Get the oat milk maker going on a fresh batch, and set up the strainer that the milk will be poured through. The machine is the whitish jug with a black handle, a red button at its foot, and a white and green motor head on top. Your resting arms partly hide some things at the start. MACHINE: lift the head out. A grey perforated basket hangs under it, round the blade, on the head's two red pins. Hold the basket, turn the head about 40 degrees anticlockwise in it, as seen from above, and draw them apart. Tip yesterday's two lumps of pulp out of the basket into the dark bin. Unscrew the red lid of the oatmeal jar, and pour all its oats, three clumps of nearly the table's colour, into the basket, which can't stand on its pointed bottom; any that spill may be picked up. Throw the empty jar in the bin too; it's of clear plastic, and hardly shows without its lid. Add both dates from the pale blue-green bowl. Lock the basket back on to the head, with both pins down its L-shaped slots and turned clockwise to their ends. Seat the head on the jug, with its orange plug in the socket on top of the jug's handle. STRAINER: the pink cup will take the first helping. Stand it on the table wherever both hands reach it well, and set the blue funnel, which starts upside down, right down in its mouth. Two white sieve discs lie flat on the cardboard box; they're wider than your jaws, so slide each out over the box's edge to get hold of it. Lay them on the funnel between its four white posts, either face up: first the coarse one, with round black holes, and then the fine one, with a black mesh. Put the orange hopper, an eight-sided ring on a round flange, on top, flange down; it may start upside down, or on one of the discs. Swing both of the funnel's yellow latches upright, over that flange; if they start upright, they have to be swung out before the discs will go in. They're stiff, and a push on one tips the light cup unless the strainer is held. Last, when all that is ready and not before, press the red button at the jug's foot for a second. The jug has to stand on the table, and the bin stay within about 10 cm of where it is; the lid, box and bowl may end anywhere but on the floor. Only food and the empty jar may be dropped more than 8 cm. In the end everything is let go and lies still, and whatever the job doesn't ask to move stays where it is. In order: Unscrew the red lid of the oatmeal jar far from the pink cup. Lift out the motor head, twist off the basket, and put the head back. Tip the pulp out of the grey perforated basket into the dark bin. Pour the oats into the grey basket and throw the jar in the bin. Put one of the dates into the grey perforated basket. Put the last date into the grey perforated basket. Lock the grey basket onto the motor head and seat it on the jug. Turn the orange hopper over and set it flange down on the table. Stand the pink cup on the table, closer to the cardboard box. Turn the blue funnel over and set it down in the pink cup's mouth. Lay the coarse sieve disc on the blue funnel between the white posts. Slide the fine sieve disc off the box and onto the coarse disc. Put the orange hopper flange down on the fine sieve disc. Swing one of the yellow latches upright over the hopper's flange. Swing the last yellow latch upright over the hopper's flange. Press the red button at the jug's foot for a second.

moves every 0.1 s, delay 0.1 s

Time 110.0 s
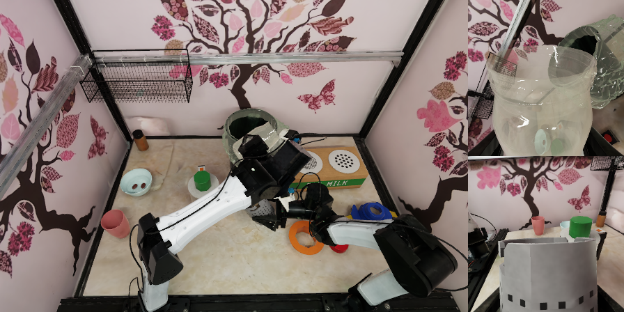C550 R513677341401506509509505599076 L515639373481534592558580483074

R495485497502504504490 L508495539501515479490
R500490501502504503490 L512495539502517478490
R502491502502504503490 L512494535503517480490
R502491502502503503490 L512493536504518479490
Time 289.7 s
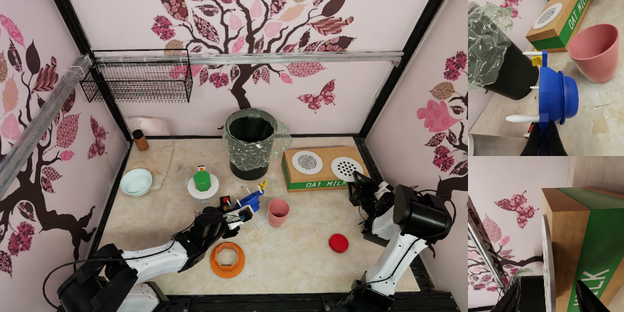C550 R618700392483505598499600494054 L504695351555540573546559434008

L521463515523485512493
L519466513524485513493
L517466509525484514493
L518466506525484514493
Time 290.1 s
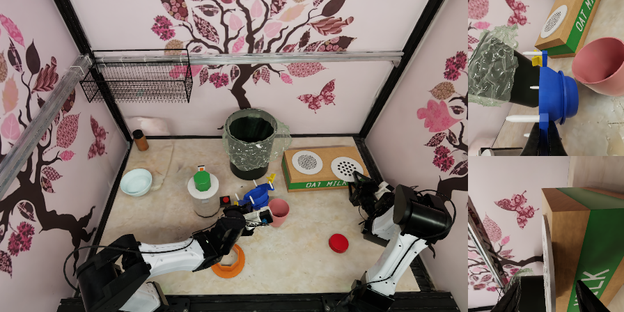C550 R618700392483505598499600494054 L514691352543535583538577448008

L519465503524484513493
L519466500524484513493
L520468496522484514493
L521472493521483515493
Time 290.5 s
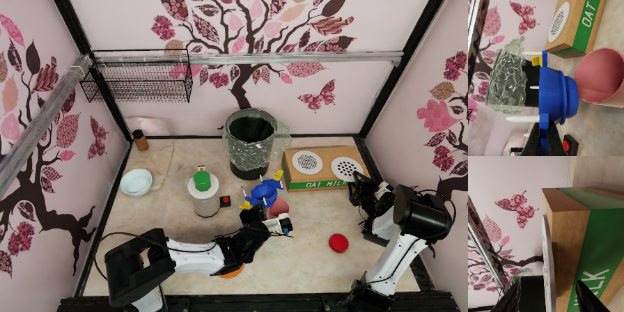C550 R618700392483505598499600494054 L523689350531525592524591467008

L522474489519483515493
L521477488517483514493
L511480492513485509493
L507483494511486508493
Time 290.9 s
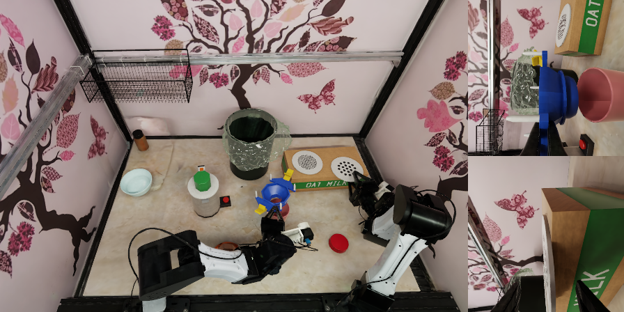C550 R618700392483505598499600494054 L534687345519514597508598484008

L505486494509487507493
L506489494508488506493
L503490495506491503493
L502493495504493502493
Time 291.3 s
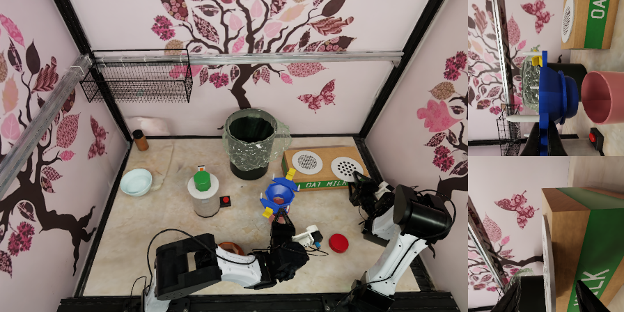C550 R618700392483505598499600494054 L538687343509507599499600493008

L501495497503493501493
L502497498503494500493
L503500498503495500493
L502502497502496499493
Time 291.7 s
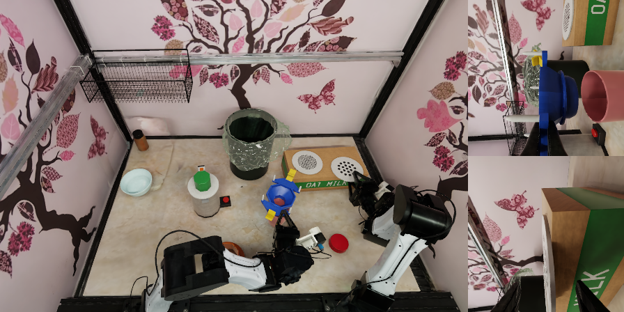C550 R618700392483505598499600494054 L539687342505505600495600495008

L501501498502497498493
L500499499502497497493
L499496500502497497493
L499496500501497497493
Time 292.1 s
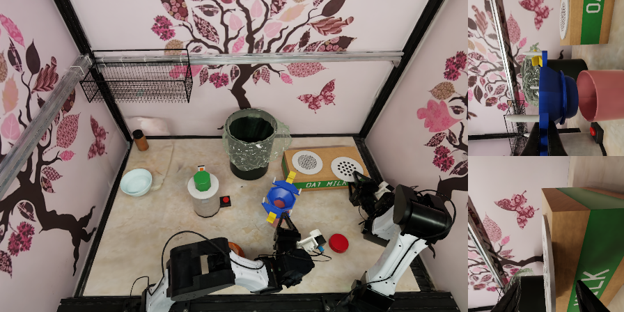C550 R618700392483505598499600494054 L540690341504504600493600496008

L499494500501498497493
L500494500501498497493
L500494500501498497493
L500494500501498497493
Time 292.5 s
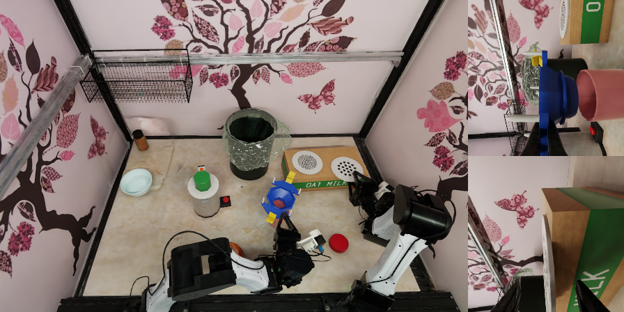C550 R618700392483505598499600494054 L540690341503504600493600496008

L500495499501499497493
L500497499
hold
hold
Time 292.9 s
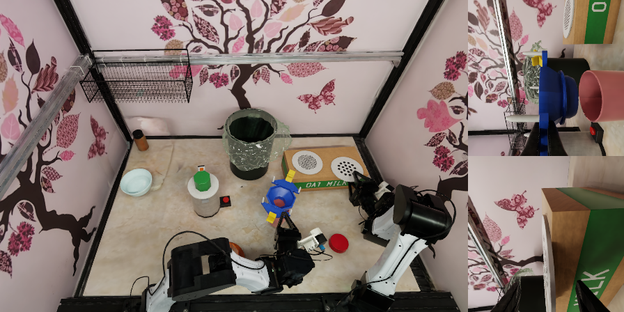C550 R618700392483505598499600494054 L540688341502503600496600497008

hold
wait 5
L500504500
L501507500
L501511500501500500493
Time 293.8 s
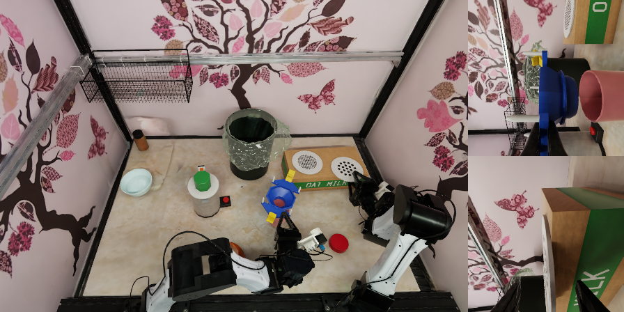C550 R618700392483505598499600494054 L540688341502503600497600497008

L502514500
L501514500
L500512500
L499510499
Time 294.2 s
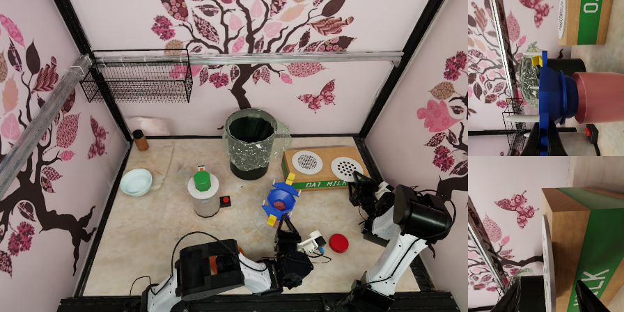C550 R618700392483505598499600494054 L540693341502502600495600498008

L499510499
L498508499
L498508500
L497508500
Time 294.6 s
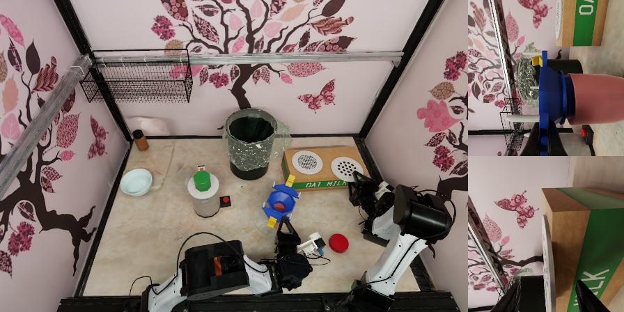C550 R618700392483505598499600494054 L541696341502502600496600498008

L497509500
L497510500
L497510500
L497507500
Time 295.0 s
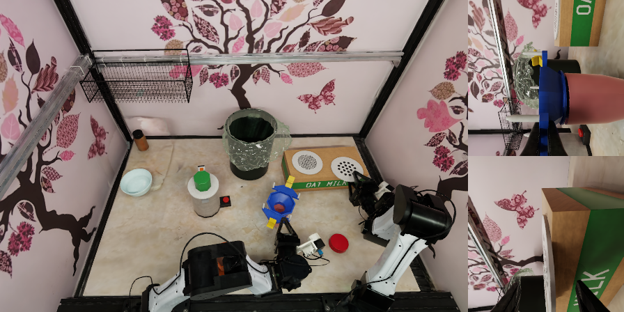C550 R618700392483505598499600494054 L541698341502502600497600498008

L497505500
L497503500
L497503500
L497503500
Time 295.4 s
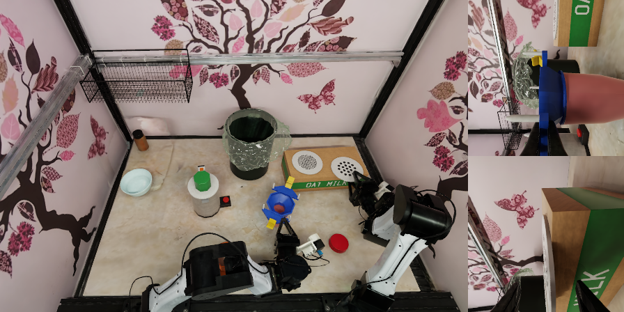C550 R618700392483505598499600494054 L541699341502502600497600498008

L497503500
L498502500
L499502500
L499502500
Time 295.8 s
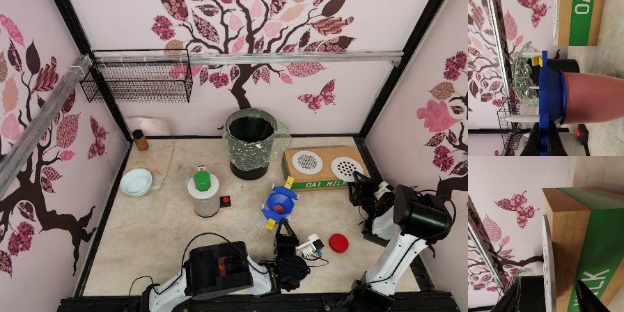C550 R618700392483505598499600494054 L540699341502502600498600498008

L499502500
L499502500
L500502500
L500502500
L500502500
L500502500
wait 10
L500500500500500501529
L500499500500500501529
L500498500501500500522
L500495500
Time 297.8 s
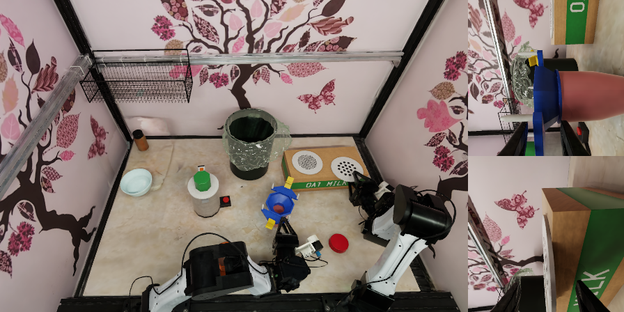C550 R618700392483505598499600494054 L540700341502503600494600498035

L500494500501500496500
L500494500501500495500
L501494497501500494500
L501493493501500494500
